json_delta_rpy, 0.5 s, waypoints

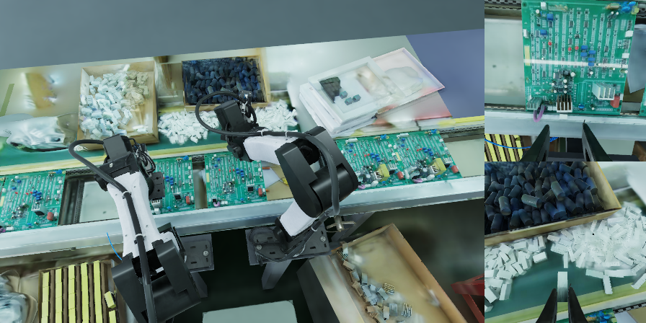R 360 -61 332, 76 -9 -65, -22 -97 -12, 9. L 164 202 332, 26 -1 -96, 6 -100 2, 30. Camera -202 3 1106, 49 -7 -87, -12 -99 1

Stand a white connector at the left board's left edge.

{"right": {"position": {"x": -63.1, "y": 94.1, "z": 53.4}, "rotation": {"roll": 28.7, "pitch": -8.5, "yaw": 28.0}, "grip": 0.02}, "left": {"position": {"x": 58.8, "y": -25.0, "z": 84.5}, "rotation": {"roll": -16.7, "pitch": 4.5, "yaw": 8.1}, "grip": 0.32}}
